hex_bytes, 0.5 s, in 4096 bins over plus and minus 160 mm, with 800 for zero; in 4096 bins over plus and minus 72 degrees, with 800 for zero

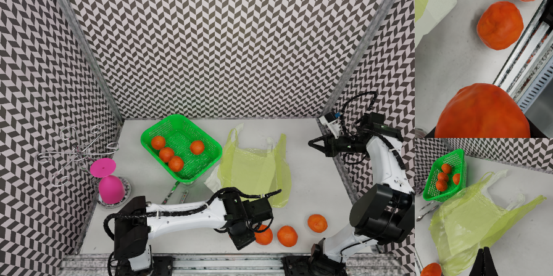R 383 644 486, -67 58 47, 72 35 60, 0. L 96 775 204, 16 99 2, 47 -5 -88, 63. Camera 903, -1 78 63, 100 1 0

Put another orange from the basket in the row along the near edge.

800800800800800800FFF80E7FDBB37FF801800653
